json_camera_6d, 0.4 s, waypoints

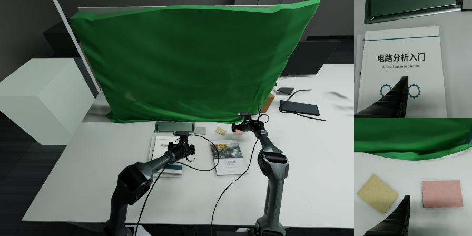R 434 67 1063, 1 13 99, 100 0 -1, 100. L 22 175 910, -3 15 99, 99 13 1, 93. Camera 906, -1 -67 -74
{"right": {"position": [0.434, 0.067, 1.063], "rotation": [-0.002, -0.991, 0.130, 1.000, -0.002, -0.006], "gripper": 0.100}, "left": {"position": [0.022, 0.175, 0.910], "rotation": [0.130, -0.979, 0.157, 0.991, 0.133, 0.010], "gripper": 0.093}}

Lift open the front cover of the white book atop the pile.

{"right": {"position": [0.437, 0.063, 1.066], "rotation": [-0.008, -0.992, 0.127, 1.000, -0.009, -0.007], "gripper": 0.100}, "left": {"position": [0.021, 0.174, 0.910], "rotation": [0.121, -0.980, 0.161, 0.991, 0.128, 0.032], "gripper": 0.093}}
